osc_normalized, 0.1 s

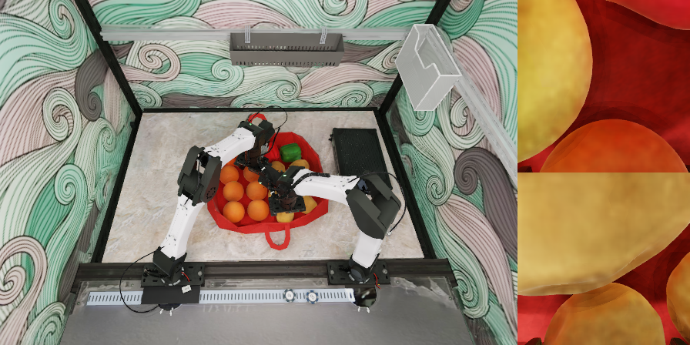R 214 -78 41, 10 -6 -99, 12 -99 7, 74. L 381 43 40, 4 0 -100, -47 -88 -2, 85. Camera -200 33 949, 54 -1 -84, -1 -100 1

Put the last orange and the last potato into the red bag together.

[-0.004, -0.005, 0.058, -0.004, 0.003, 0.000, -0.55, -0.004, 0.004, 0.065, 0.000, 0.000, 0.000, -0.76]
